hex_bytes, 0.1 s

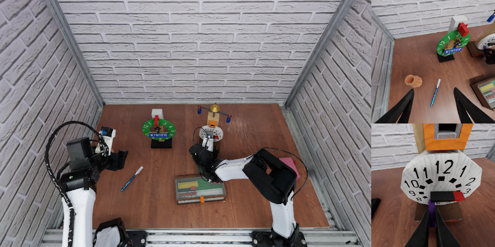R 103 814 518, 14 38 92, 99 2 -16, 11. L -268 657 381, 17 63 76, 98 -2 -21, 73. Camera 896, 0 79 62, 100 0 0

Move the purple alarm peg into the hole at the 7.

7FF8037FD800800800F018008008008008008003B0
